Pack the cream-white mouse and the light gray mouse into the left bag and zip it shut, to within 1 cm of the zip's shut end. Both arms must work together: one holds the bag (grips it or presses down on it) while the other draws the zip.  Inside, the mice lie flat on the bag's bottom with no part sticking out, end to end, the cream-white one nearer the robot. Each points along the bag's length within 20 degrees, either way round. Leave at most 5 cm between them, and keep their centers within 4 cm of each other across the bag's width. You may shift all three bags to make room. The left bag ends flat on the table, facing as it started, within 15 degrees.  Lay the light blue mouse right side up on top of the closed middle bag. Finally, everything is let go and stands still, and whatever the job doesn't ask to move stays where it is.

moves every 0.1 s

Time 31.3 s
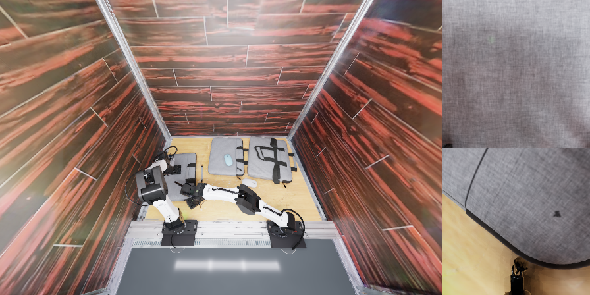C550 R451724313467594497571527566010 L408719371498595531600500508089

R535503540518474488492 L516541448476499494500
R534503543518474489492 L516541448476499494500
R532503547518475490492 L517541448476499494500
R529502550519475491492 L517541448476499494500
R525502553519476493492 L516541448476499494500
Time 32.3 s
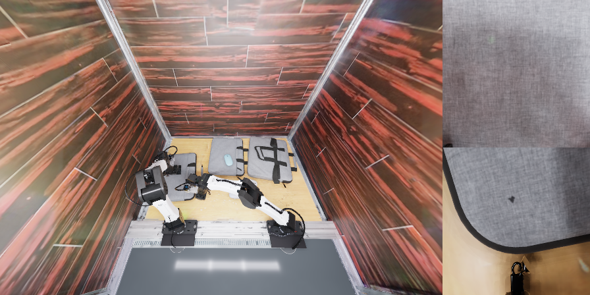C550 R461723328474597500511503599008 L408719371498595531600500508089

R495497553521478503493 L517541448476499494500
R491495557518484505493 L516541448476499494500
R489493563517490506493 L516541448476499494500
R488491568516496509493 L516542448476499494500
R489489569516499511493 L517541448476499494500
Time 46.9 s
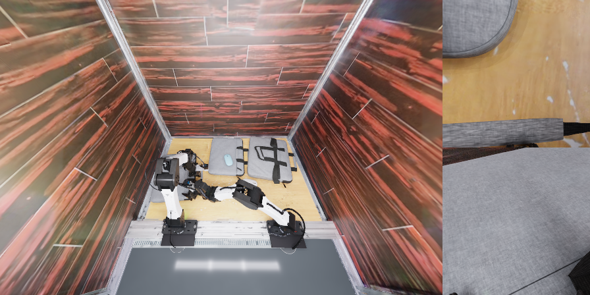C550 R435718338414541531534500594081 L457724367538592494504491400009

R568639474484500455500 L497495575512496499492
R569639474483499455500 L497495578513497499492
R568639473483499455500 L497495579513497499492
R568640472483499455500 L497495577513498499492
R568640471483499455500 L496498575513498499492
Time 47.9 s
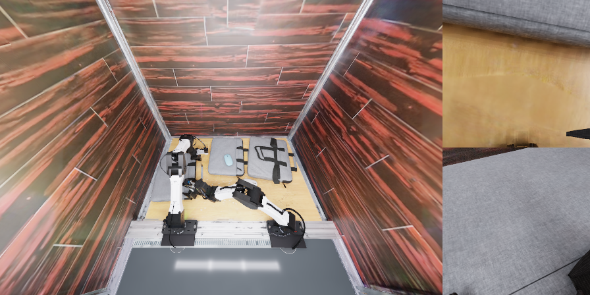C550 R435718339414540532535500594081 L455724403538592499511494401009

R568640471483499455500 L490527543508481505492
R568639471483499455500 L488528542507476505492
R567638471483499455500 L484528541505472506492
R567638471483499455500 L481529540504469507492
R568639471483499455500 L477530538503467507492
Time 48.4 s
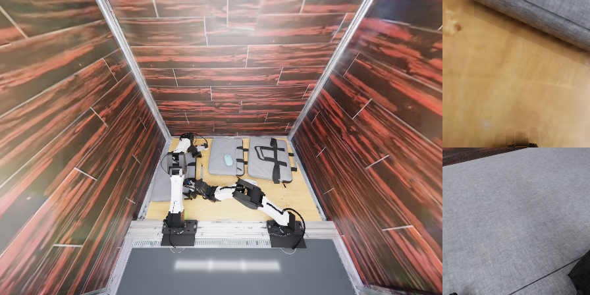C550 R435718339414540532535500594081 L454724412537592510535495407009

R568640471483499455500 L474530535503466507492
R568639471483499455500 L470531532502465508492
R567638471483499455500 L466532529501465508492
R567638471483499455500 L461533526500464509492
R568639471483499455500 L457533523499463509492
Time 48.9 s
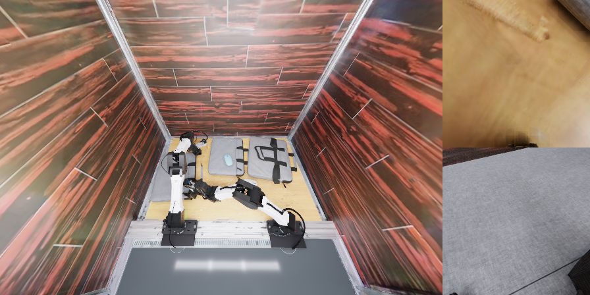C550 R435718339414540532535500594081 L452724419532592521564495423008

R568639471483499455500 L453534519498462509492
R568639471483499455500 L450534515497461510492
R567638471483499455500 L447535510496461510492
R567638471483499455500 L446535507495461510492
R568639471483499455500 L444535502494461510492
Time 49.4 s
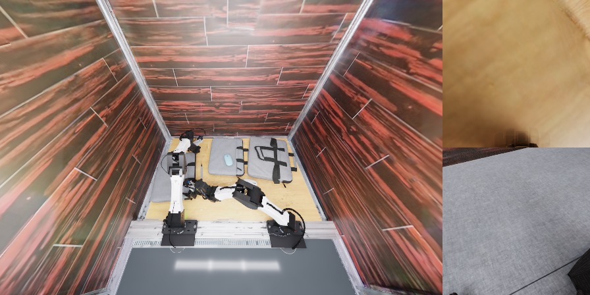C550 R435718339414540531534500594081 L447724425523592531586495450008

R568640471483499454500 L442536497492460510492
R568639471483499454500 L442536493491460510492
R568639472483499454500 L443536489491460510492
R569640472483500454500 L444536485490460510492
R569640472483500454500 L445536482490460510492
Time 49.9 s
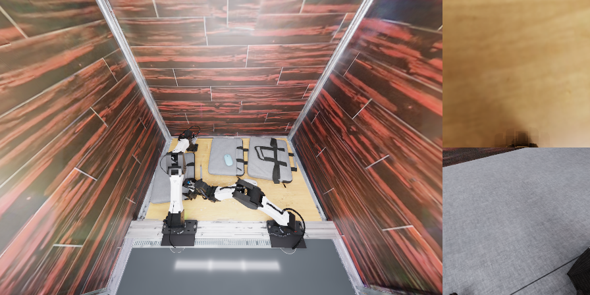C550 R435718338414540531533500594081 L439724429511592537599495484008

R569640472483500454500 L444525486492467509492
R569640473483500454500 L443515489495475508492
R569640473483500454500 L445505494498482508492
R570640474484500454500 L450495499501487507492
R570640475484501454500 L461496499501490507493
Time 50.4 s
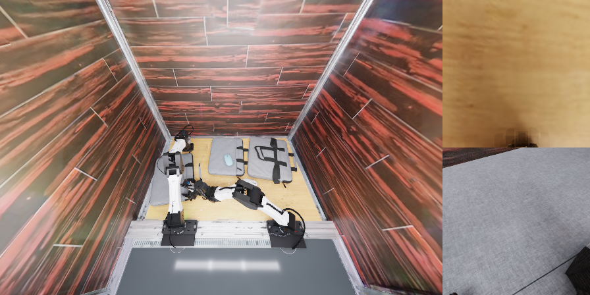C550 R434718337413540529532500595081 L428724429502592538600496504008

R570639476484501454500 L473496500501493507492
R570638477484502454500 L480496501501495507493
R570639477484502454500 L481496501501495507493
R570639477484502454500 L481496501502495507493
R571639477484502454500 L481496501502495507493
R571639477484502454500 L482496501501496506493
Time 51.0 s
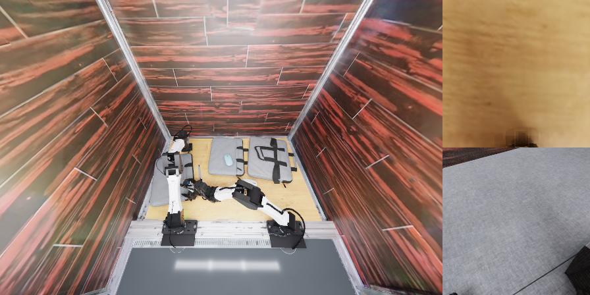C550 R434718337413540529532500595081 L425724429500592538600497507008

R571639477484502454500 L484496501501496506493
R570637478484502454500 L487496502501497505493
R570637478484502455500 L492496503502499504493
R570638477484502454500 L497496504502500503493
R570638477484502454500 L499497504
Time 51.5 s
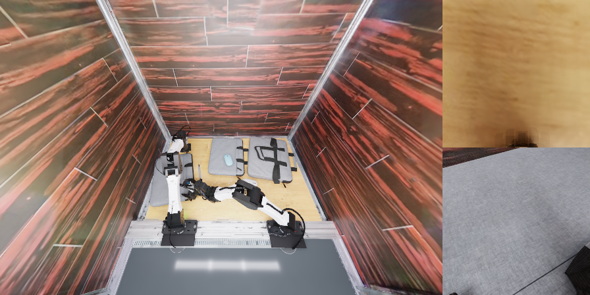C550 R434718337413540529532500595082 L422724428496593537599500511008

R570637478484502455500 L499497504
R571639477484502454500 L500497504
R570638478484502454500 L501497505
R570637478484502454500 L501497505
R570638478484502454500 L501497505
R571639477484502454500 L501497505
R571640477484502454500 L501497505
R571639477484502454500 L501497505
R570637478484502454500 L501497504
